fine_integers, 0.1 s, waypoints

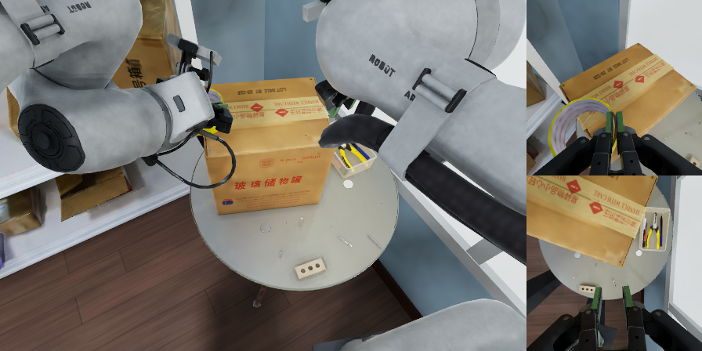R 404 -212 410, 22 2 -97, 36 -93 6, 31. L 462 -1 378, 64 -48 -60, -61 -79 0, 8. Camera 8 2 838, 54 -11 -84, -18 -98 1
40437,-21180,41014,30514,5738,3500,3067,46154,-108,37803,24450,-8280,12201,848

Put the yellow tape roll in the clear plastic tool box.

42025,-19239,41716,30541,6605,2740,2949,44205,-3711,38564,24386,-7894,12650,44
